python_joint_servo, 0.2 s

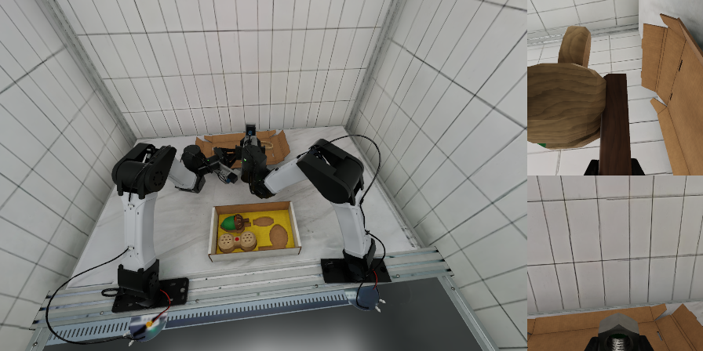R joints 53 118 64 62 52 -3, 446 -21 199, 99 -9 8, -9 -100 -4, 23. L joints -17 129 60 69 47 98, 460 35 111, 44 -90 0, 12 6 -99, 17. Camera -164 -1 675, 66 -7 -75, -11 -99 0
right.servo_j([0.919, 2.064, 1.110, 1.081, 0.905, -0.058])
right.gripper.move(0.023)
left.servo_j([-0.296, 2.250, 1.048, 1.203, 0.818, 1.711])
left.gripper.move(0.017)

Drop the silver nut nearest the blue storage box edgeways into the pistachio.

right.gripper.move(0.018)
left.gripper.move(0.002)
